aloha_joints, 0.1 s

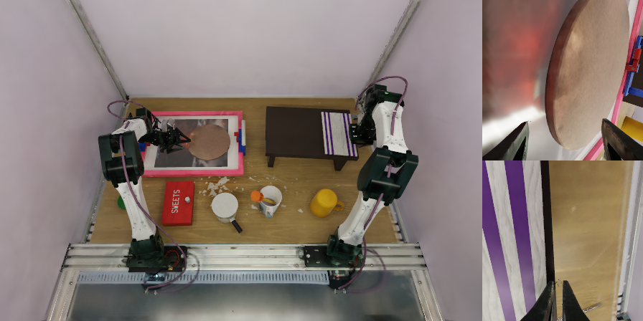R joints -15 111 105 -80 6 -10, 365 -419 156, 4 -12 -99, -9 -99 12, 0. L joints 10 127 90 -47 50 -5, 446 252 45, 20 -75 -63, 13 -62 78, 45. Camera -173 16 950, 51 0 -86, 0 -100 0
[0.176, 2.218, 1.570, -0.820, 0.879, -0.093, 0.50, -0.253, 1.939, 1.838, -1.397, 0.103, -0.177, 0.00]

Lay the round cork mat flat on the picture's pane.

[0.249, 2.205, 1.649, -1.052, 0.903, 0.004, 0.51, -0.253, 1.929, 1.803, -1.361, 0.103, -0.172, 0.00]
